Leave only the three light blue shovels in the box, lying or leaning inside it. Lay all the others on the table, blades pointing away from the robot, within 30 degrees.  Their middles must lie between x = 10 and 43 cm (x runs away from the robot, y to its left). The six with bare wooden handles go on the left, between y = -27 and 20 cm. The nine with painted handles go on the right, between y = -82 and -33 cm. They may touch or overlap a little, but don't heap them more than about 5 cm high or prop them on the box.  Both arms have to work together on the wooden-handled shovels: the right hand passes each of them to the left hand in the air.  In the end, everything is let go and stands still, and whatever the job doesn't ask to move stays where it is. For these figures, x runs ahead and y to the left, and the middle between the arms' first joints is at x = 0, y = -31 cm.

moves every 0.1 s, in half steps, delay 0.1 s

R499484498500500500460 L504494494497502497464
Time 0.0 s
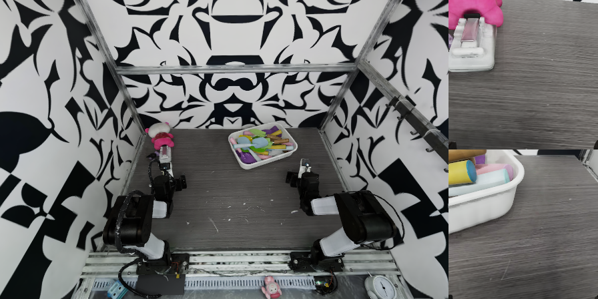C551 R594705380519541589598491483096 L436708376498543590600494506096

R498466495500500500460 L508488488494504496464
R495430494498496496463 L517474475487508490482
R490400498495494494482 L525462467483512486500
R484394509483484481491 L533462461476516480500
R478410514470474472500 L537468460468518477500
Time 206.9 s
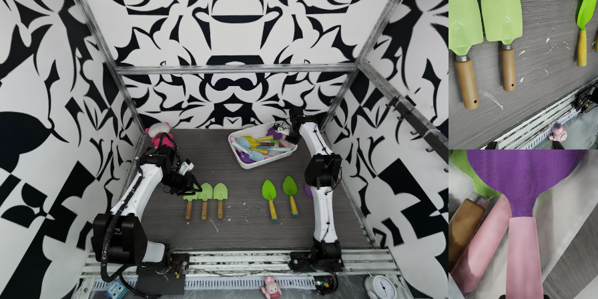C551 R597702430520590539547456576023 L472681339564577499577436501038

R535354485523498497490
R521336469523496497490
R505364478521496497490
R498394486517496499490
R493424494515498500490
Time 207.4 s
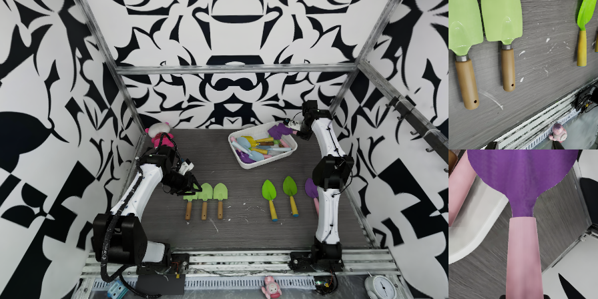C551 R605687425523588542547452574023 L472681339564577499577436501038

R493438499513498501490
R493438503515498500490
R493438503515498500490
R492436506515498500490
R492436506515498500490
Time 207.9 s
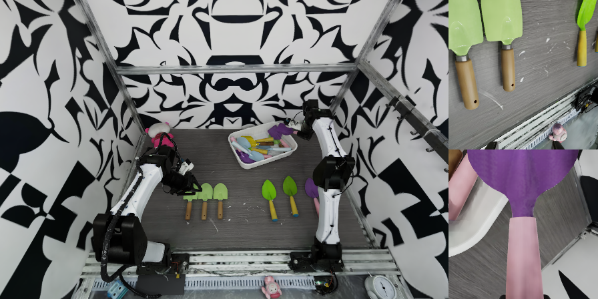C551 R605686424523588541546453575023 L472681339564577499577436501038

R492436508518498501490
R493440510518498501490
R493444510517498499490
R491440510518498501490
R491440510518498501490
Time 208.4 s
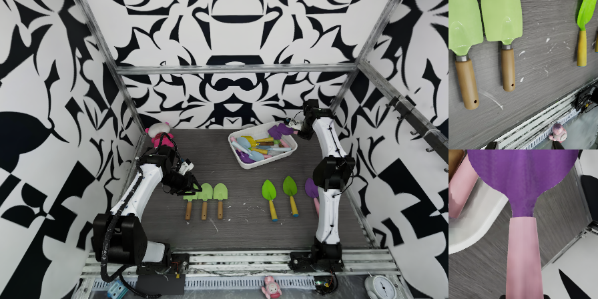C551 R605686424523588541546453575023 L472681339564577499577436501038

R493440510518498501490
R491440510518498501490
R493440510518498501490
R491440510518498501490
R493440510518498501490
R491440510518498501490
R491440510518498501490
R491440510518498501490
R491440510518498501490
R491440510518498501490
R493442510518498501490
R498444510517498499490
R499456507513498501490
R498476505506500499490
R498490505
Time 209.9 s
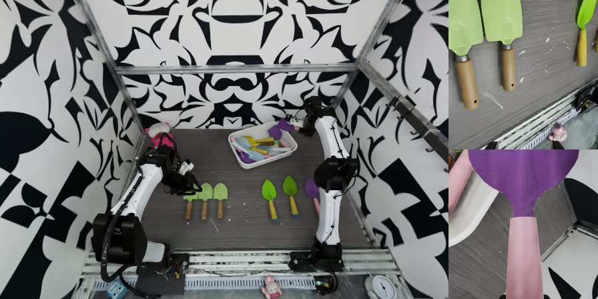C551 R605679424523586546546449572023 L472681339564577499577436501038

R498492505
hold
R500510500
R498512501
R498510501
